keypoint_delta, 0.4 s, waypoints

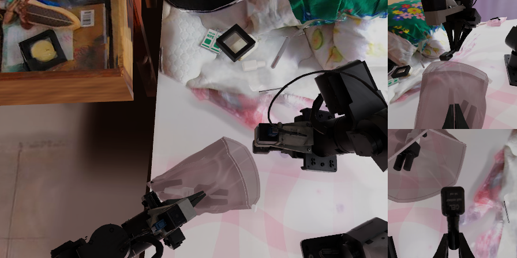R 173 661 166, -40 91 9, 4 -8 100, 14. L 9 665 75, 84 15 53, 51 14 -85, 3. Camera 815, 0 96 29, 100 0 0

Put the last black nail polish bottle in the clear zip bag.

R450513487501499516500501488 L500500500498499504502500496
